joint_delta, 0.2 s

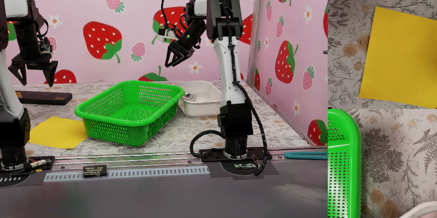R joints 6 119 114 -71 -32 -47, 439 -170 167, 14 55 -83, 85 -49 -18, 59. L joints -4 74 69 -74 1 10, 239 282 168, 18 -4 -98, -26 -97 -1, 88. Camera -891 -11 514, 92 -9 -37, -10 -100 0

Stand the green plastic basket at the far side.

R510452395562502512499 L500500500500500500499
